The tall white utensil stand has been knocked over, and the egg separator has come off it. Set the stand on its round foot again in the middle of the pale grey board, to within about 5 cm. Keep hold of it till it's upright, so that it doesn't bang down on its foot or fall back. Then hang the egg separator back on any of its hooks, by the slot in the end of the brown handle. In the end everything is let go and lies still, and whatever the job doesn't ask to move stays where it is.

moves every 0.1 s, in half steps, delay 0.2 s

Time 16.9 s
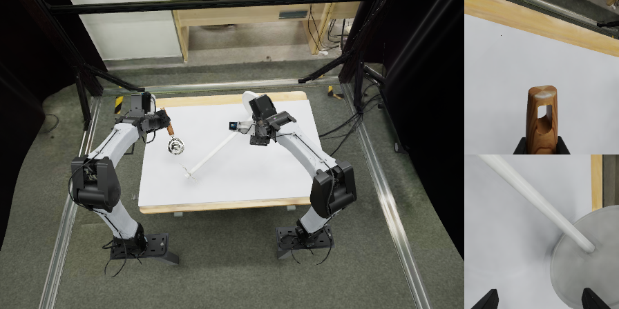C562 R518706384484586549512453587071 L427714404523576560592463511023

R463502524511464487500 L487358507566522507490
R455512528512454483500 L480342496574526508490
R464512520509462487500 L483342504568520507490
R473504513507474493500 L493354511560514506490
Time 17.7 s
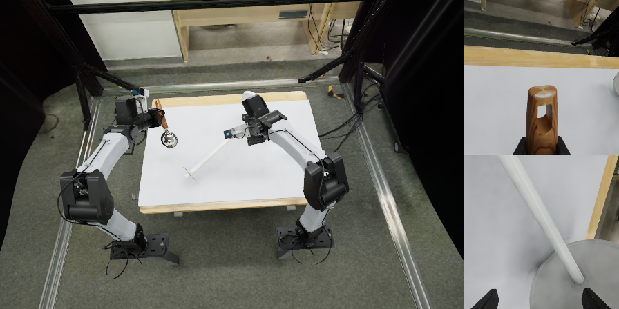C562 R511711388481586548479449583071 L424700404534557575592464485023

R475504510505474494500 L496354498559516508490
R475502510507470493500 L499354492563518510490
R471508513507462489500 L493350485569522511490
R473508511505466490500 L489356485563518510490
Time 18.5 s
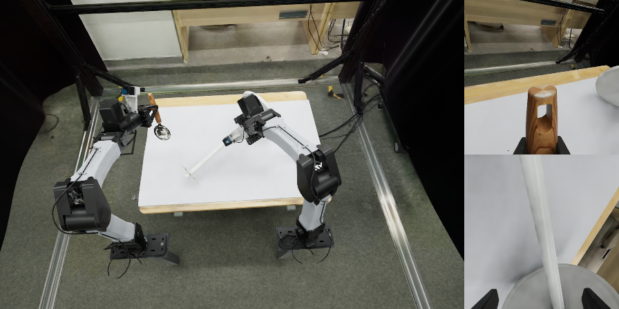C562 R507715391478587545450450571071 L422689403545537581589472463023

R481508506503474492500 L492364477559514510490
R483506504502482496500 L496366476557514512490
R486500503502488500500 L499370474555512512490
R486498503500492502500 L497374474555512512490
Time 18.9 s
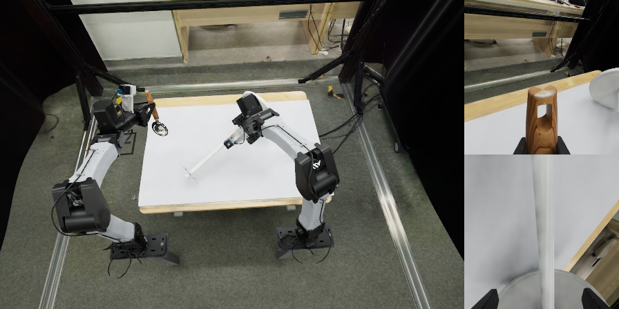C562 R506716392477587544440452564071 L421684402551527582586476455023

R488498503 L495376471553510511490
R490500503 L495376471553510511490
R490500503 L495378471553510511490
R490502501 L497382472551508511490
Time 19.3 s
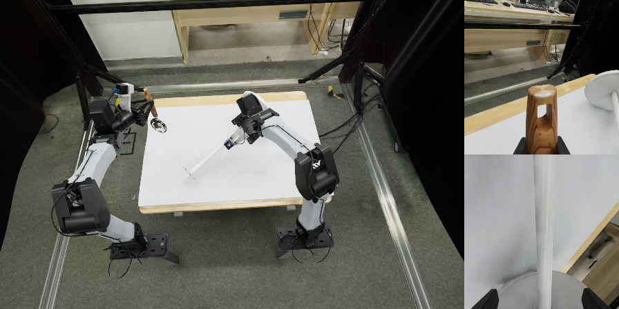C562 R505716392476587544438452562071 L420680402555521581584480449023

R492502501 L497390472545504511490
R492502501 L497398472541502510490
R492502501 L497404474539502510490
R492502501 L497404474537500512490
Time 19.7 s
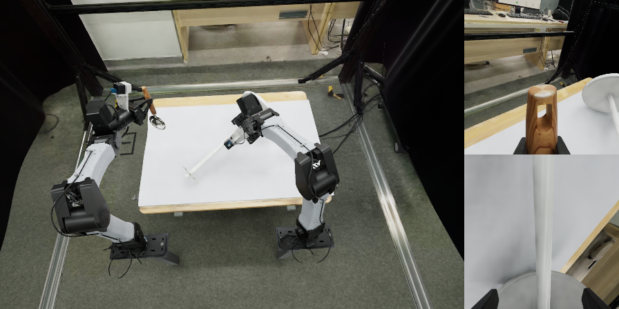C562 R505716392476587544438452562071 L420677402557516580582484445023

R492502501 L495404473537500512490
R492502501 L494404475537500510490
R494502499 L495404473537500510490
L494406475535498510490
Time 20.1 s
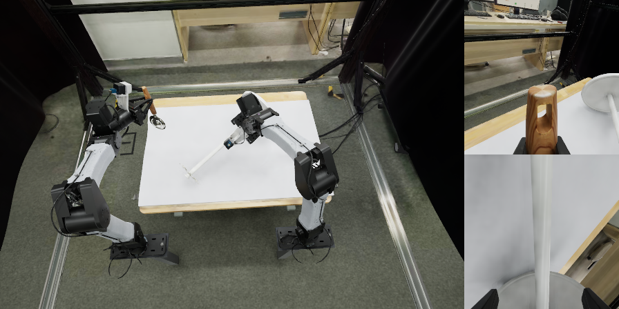C562 R505716392475587544438451561071 L420677401558516580581485444023

L494406475535498510490
L494406475535498510490
L494406475535498510490
L494406475535498510490
L494406475535498510490
L494410477533498509490
L496430481527500507490
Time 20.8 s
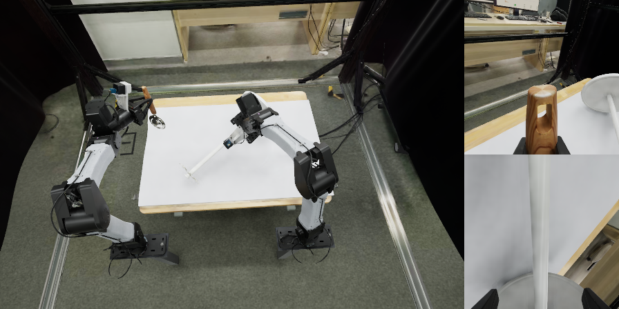C562 R504716392475586543438451561071 L421676401558515580581485444023

L497458490518500504490
L498478496510500503490
L500486496506500503490
L500488496
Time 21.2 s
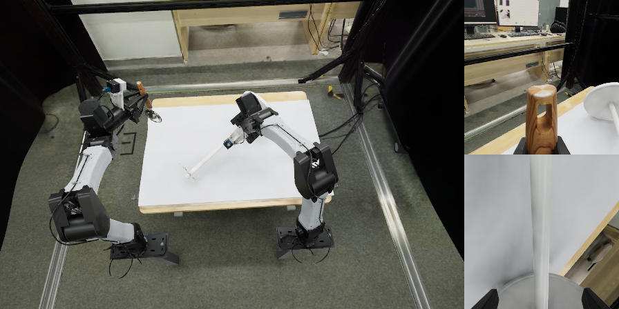C562 R504716392475587543438452561071 L420666399557507582582495443023

L500486496
L500486496
L500488496
L500488496
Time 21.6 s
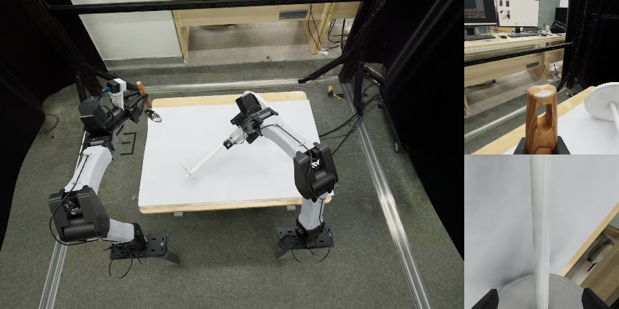C562 R504716392475587543437452561071 L420666399557507582582496443023

L500486496
L500486496
L500486496
L500486496
R493522511500500500480 L500488496
R488538519500500500480 L500488498
R483550524502500500489 L500488498
R488534521 L500488498
R488522521 L500488498
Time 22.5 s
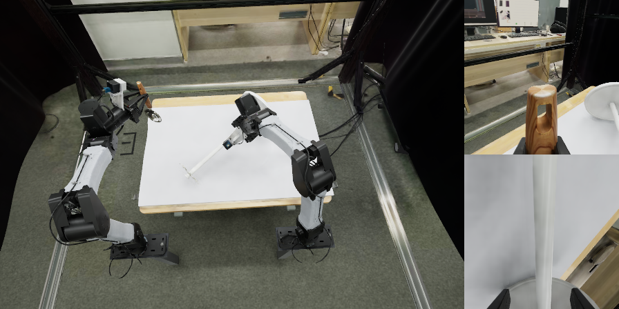C562 R503720393476588541437453562051 L420666399557507582582496443023

R492520517 L500488498
R492526517 L500488498
R495528514 L500488498
R495526512 L500488498
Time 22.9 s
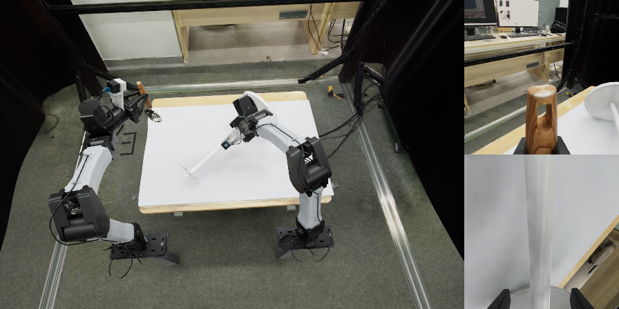C562 R502724396475587542437452561051 L420666399557507582582496443023

R495520512 L500488498
R495520512 L500490498
R495522510 L500492498
R497516508 L500494500
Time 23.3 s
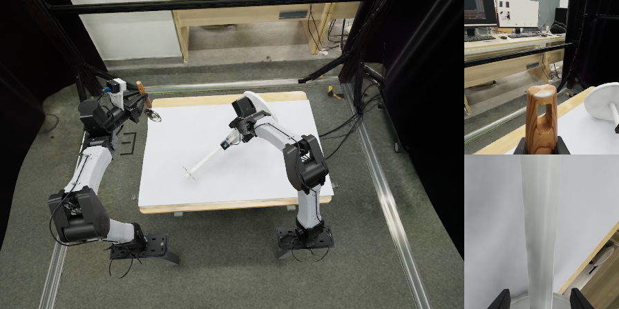C562 R501727397475587542437452561051 L420666399557506582582496443023

R497510506 L498494500
R500506504 L498494500
R500506504 L500494500
R502506502 L500494500
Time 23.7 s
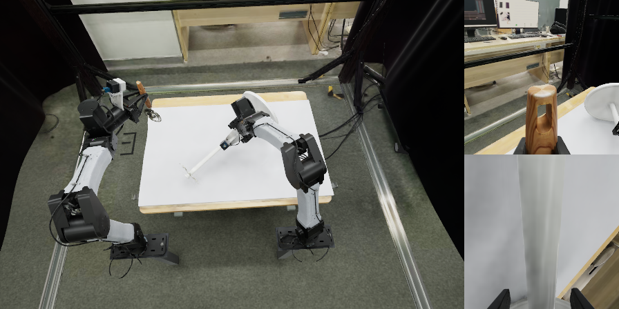C562 R500729398475587543437452561051 L420665398557506582582497443023

R502506502 L500496500
R502506502 L500494500
R502506502 L500496500
R502506502 L500496500
R502506502 L500496500
R502506502 L500496500
R502508500 L500496500
R504508498 L500496500
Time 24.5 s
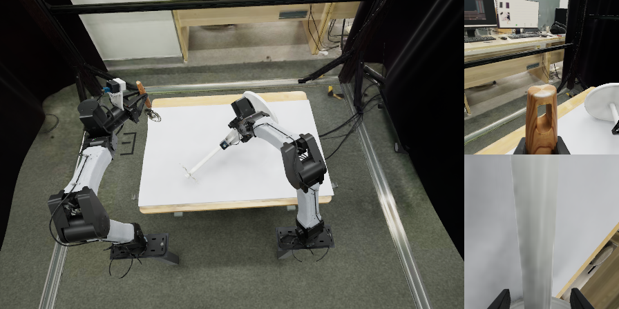C562 R500729399474586543437451561051 L420665398557506582582497443023

R504508496 L500496500
R504508496498500498460
R504508496498500498460
R504508496498500498468
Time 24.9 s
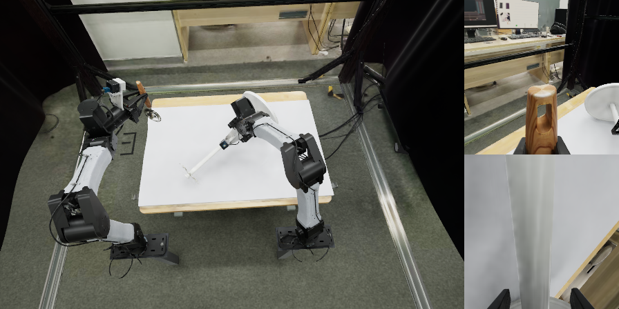C562 R500729399474586544438451560042 L420665398557506582582497443023

R504504498498500498482
R504504498498500498482
R504504498500500498482
R504504498
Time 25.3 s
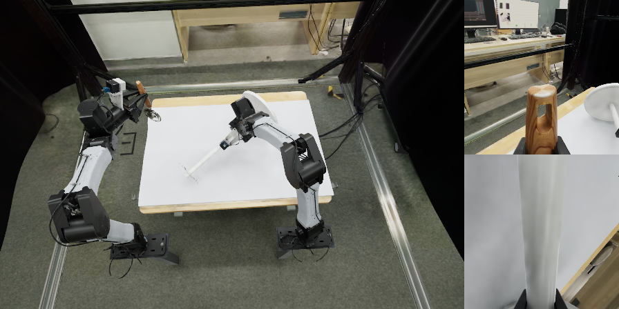C562 R500729399474586543437451561019 L420665398557506582582497443023

R504504498
R504504498
R504504498
R502458496491502509490
R500410496484502520490
R497370494476504534490
R492340499475508546490
R489334505479510550490
R487340505483510553490
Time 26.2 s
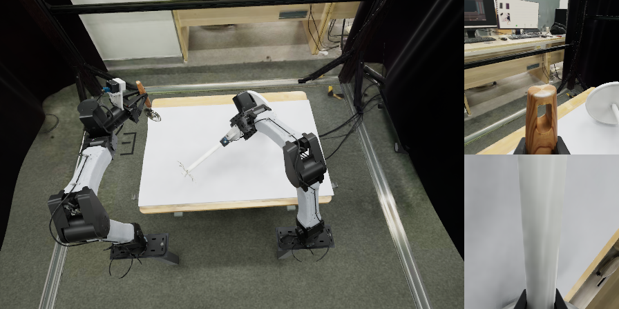C562 R499723396468589532441455567019 L420665398557506582582497443023

R484360498481508552490
R481376490479506552490
R477388488478506554490
R475388489480504556490
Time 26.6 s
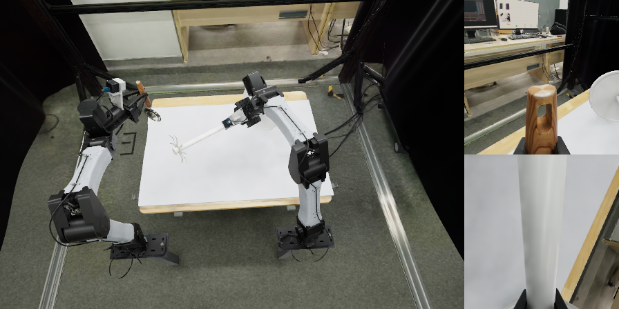C562 R499705397452585523455454577019 L420665398557506582582497443023

R473388489482504560490
R471386493484504563490
R471388493486504563490
R469388493485504565490
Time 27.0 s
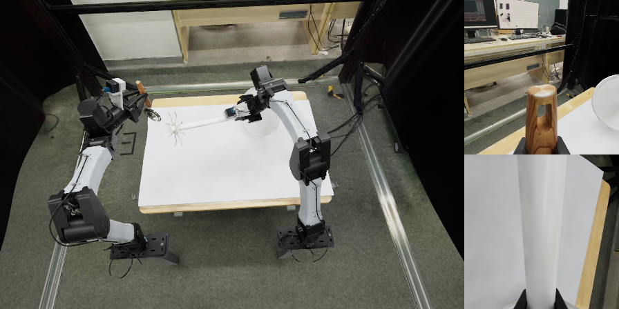C562 R498699395436576512469460586019 L420665398557506582582497443023

R469390493487502567490
R471392489487502567490
R473386487489502569490
R475374485493502570490
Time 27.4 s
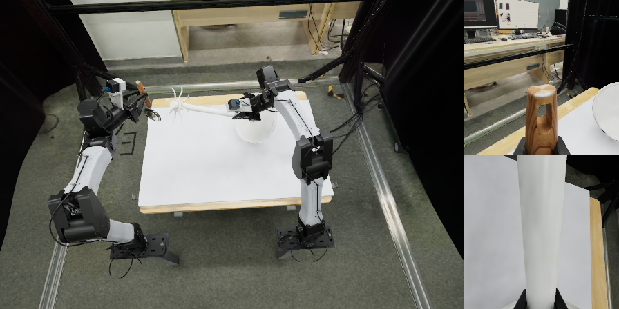C562 R496696394422563506483470594019 L420665398557505582582497443023

R477362486497500572490
R481354488510496561490
R485354490519492548490
R487358489517494552490
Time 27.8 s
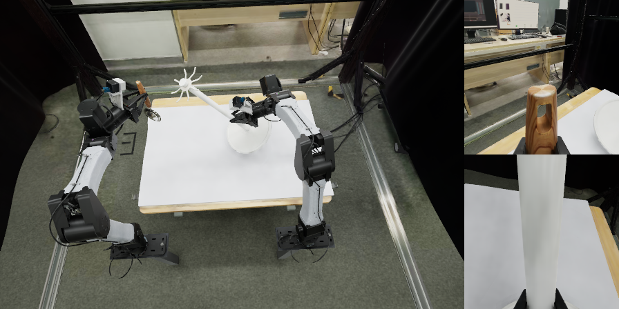C562 R493698393412547503496485599019 L420665398557505582582497443023

R490370483510494555490
R492380479504494561490
R494384483504494561490
R495382487510492559490
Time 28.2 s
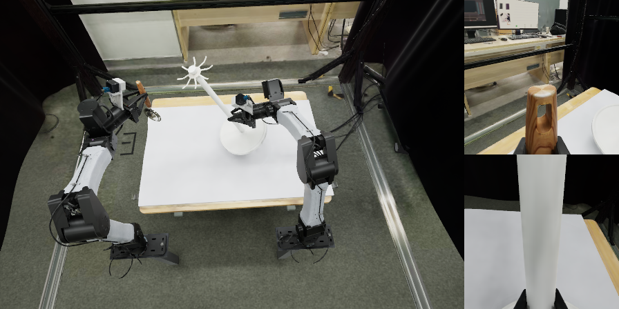C562 R492697393406533505502492600019 L420665398557505582582497443023

R497378488516492556490
R499378488521490552490
R501406488528488541490
R503446486529488531490
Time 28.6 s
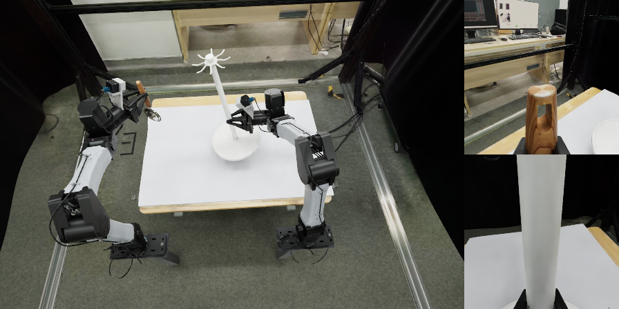C562 R490698393401515508509506599019 L420665398557505582582497443023

R505486488526490521490
R507506491525494515490
R507508495527496511490
R506498497531496511490
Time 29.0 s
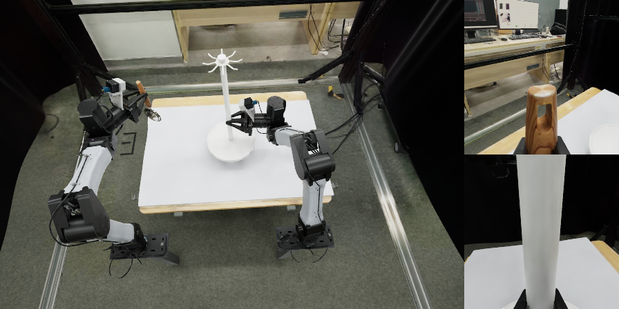C562 R490701392400504505505508600019 L420665398557505582582497443023

R506476501533498511490
R506470501533498511490
R506468501531498509490
R506464503529498509490
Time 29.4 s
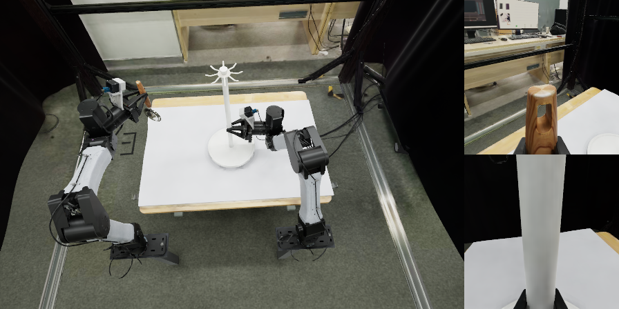C562 R490711391400503504505508600019 L420665398557505582582497443023

R506470503523498506490
R508474503519500506490
R508478503516500506490
R508476505516500506490
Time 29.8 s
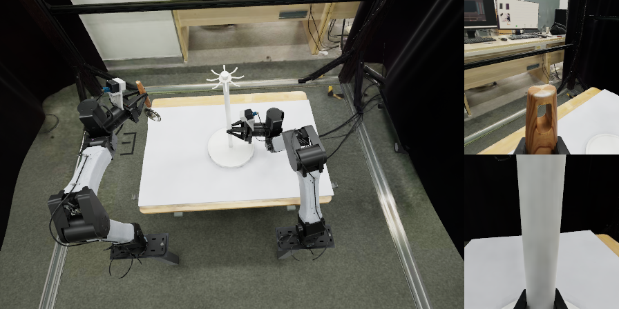C562 R490713391400502503504504600019 L420665398557505582582497443023

R508480505510500503490
R507484507506502503490
R507486507
R507490507504502502490
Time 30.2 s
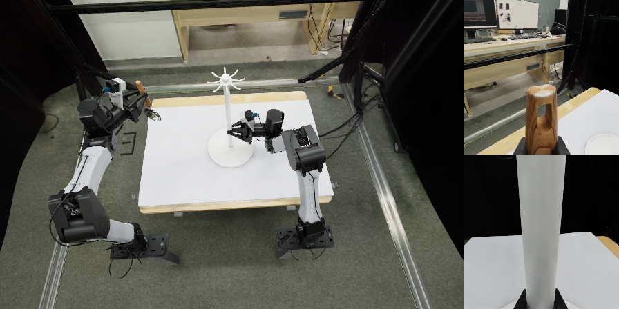C562 R490714391400501503503502600019 L420665398557505582582497443023

R507494507502502502490
R505494507
R505492507
R505492507
